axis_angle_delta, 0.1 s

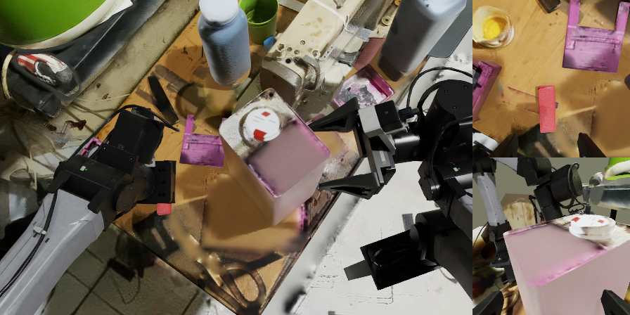R 173 -157 209, 19 98 0, 98 -19 -7, 89. L 257 104 100, 26 -13 -96, -35 -93 3, 55. Camera 7 -11 853, 30 -4 -95, -32 -94 -6

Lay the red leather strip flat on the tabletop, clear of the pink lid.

right position: 0.7 -0.3 0.7; rotation: -0.19 -0.85 -0.49 4.9; gripper: 9.0
left position: -0.6 0.7 -1.4; rotation: 0.71 0.65 0.26 3.4; gripper: 5.4
